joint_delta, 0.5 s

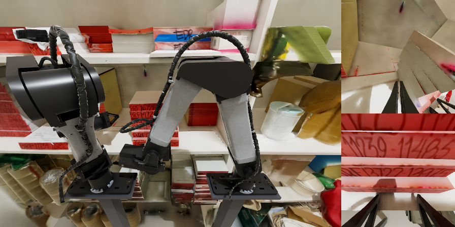R joints 86 113 47 -15 62 79, 169 62 21, 89 1 -46, 2 -100 2, 74. L joints 44 64 10 19 68 8, 257 263 124, 87 -45 -22, -33 -84 43, 6. Camera -249 2 430, 87 0 -49, 1 -100 0

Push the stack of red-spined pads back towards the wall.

R460496509526562492501 L500500500500500500501
